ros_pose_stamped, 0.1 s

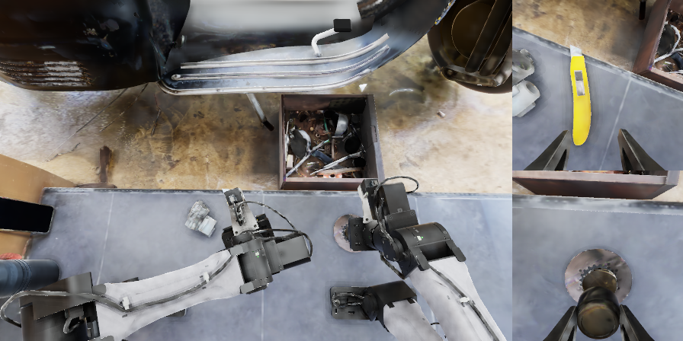R 162 -239 233, 19 0 -98, 5 -100 1, 41. L 173 28 239, 51 10 -86, 34 -94 9, 48. Camera 88 1 937, 30 1 -95, 1 -100 -1
right_pose: {position: {x: 0.1622, y: -0.2386, z: 0.2328}, orientation: {x: 0.995, y: 0.024, z: 0.097, w: 0.002}}
right_gripper: {position: 0.0406}
left_pose: {position: {x: 0.1734, y: 0.0277, z: 0.2395}, orientation: {x: -0.947, y: -0.177, z: -0.268, w: 0.005}}
left_gripper: {position: 0.0477}

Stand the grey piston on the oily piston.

right_pose: {position: {x: 0.1622, y: -0.2387, z: 0.2327}, orientation: {x: 0.995, y: 0.024, z: 0.097, w: 0.002}}
right_gripper: {position: 0.0334}
left_pose: {position: {x: 0.1720, y: 0.0449, z: 0.2337}, orientation: {x: -0.945, y: -0.165, z: -0.279, w: 0.051}}
left_gripper: {position: 0.0482}
